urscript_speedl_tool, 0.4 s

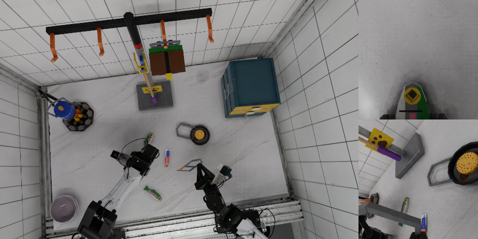R 91 1023 -3, -37 35 86, 64 77 -4, 4. L -225 1149 22, -43 88 18, 43 2 90, 42. Camera 1164, 0 98 19, 100 0 0

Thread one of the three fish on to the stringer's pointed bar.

speedl(in_tool([0.001, 0.001, -0.001, 0.00, 0.00, 0.00]), a=5) # right
rq_move(255) # right
speedl(in_tool([0.001, 0.000, 0.000, 0.00, 0.00, 0.00]), a=5) # left
rq_move(206) # left
